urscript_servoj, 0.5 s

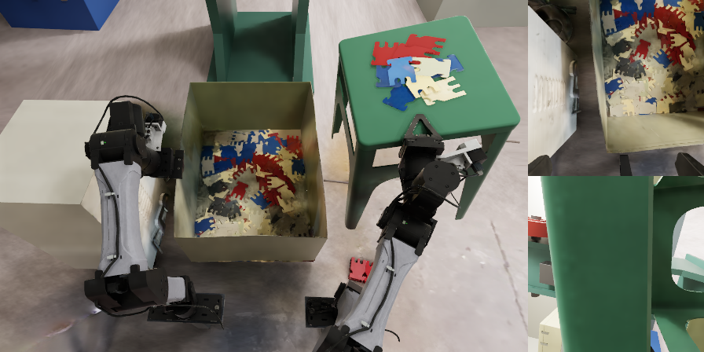R joints -31 49 56 4 -21 83, 305 -326 740, 97 -16 16, 13 -19 -97, 25. L joints 11 77 98 -84 6 10, 279 261 597, 45 -1 -89, 0 -100 0, 92. Camera -154 -24 1232, 54 4 -84, 4 -100 -2
servoj([-0.5374, 0.8628, 0.9732, 0.0703, -0.3631, 1.4568]) # right
rq_move(185) # right
servoj([0.1980, 1.3457, 1.7112, -1.4625, 0.1070, 0.1770]) # left
rq_move(0) # left

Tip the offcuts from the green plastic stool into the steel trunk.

servoj([-0.0778, 0.7204, 0.7989, 0.3277, 0.1779, 1.0818]) # right
rq_move(255) # right
